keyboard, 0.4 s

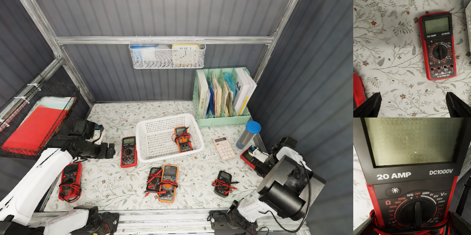R 461 763 276, 17 98 11, 78 -20 59, 87. L -353 649 311, 0 94 33, 100 0 2, 87. Camera 798, 0 77 63, 100 0 0

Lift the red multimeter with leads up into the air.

R> r2 x40
